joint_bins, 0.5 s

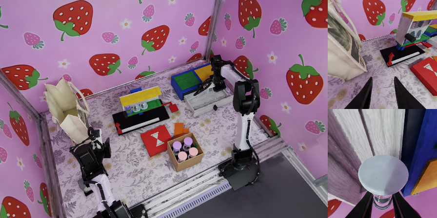R joints -14 118 97 -57 8 -94, 428 -439 84, 17 -20 -97, 96 -17 20, 35. L joints 8 65 31 5 30 16, 345 268 163, 82 -39 -42, -43 -90 0, 45. Camera -185 196 1096, 50 -24 -83, -43 -90 -1

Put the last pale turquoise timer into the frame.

142 90 91 156 96 201 65 128 128 128 128 128 128 125
